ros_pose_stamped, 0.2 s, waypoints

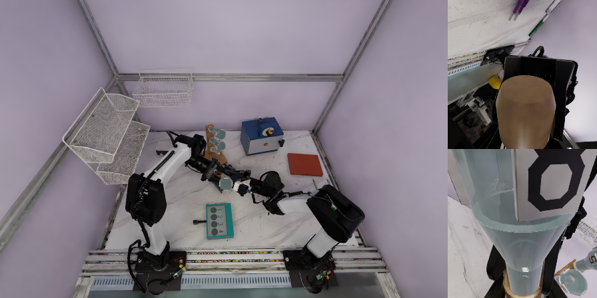R 277 31 207, 31 95 9, 65 -28 70, 36. L 257 37 227, -36 -86 -37, 59 -52 62, 28. Camera -120 54 882, 63 -1 -78, -1 -100 1
right_pose: {position: {x: 0.2768, y: 0.0314, z: 0.2071}, orientation: {x: -0.356, y: -0.573, z: -0.718, w: 0.172}}
right_gripper: {position: 0.0357}
left_pose: {position: {x: 0.2574, y: 0.0367, z: 0.2273}, orientation: {x: 0.809, y: 0.179, z: -0.323, w: 0.457}}
left_gripper: {position: 0.0283}

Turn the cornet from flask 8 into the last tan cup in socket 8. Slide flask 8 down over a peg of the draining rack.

right_pose: {position: {x: 0.2786, y: 0.0333, z: 0.2034}, orientation: {x: -0.391, y: -0.565, z: -0.697, w: 0.206}}
right_gripper: {position: 0.0240}
left_pose: {position: {x: 0.2538, y: 0.0395, z: 0.2316}, orientation: {x: 0.790, y: 0.207, z: -0.355, w: 0.455}}
left_gripper: {position: 0.0146}
